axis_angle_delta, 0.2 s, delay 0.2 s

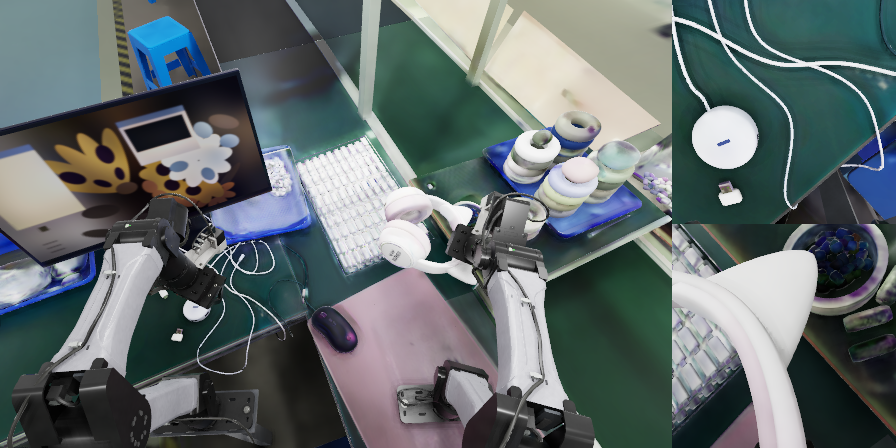R 287 -305 172, 64 -3 -77, -33 -91 -24, 14. L 211 251 139, 10 -6 -99, -43 -90 1, 77. Camera -110 -28 834, 57 -1 -82, -3 -100 -1

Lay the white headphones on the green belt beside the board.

right position: -2.8 -4.7 -0.1; rotation: 0.12 0.38 -0.92 7.6; gripper: 0.0
left position: -2.8 4.7 -3.0; rotation: 0.30 0.66 0.69 5.9; gripper: 7.8
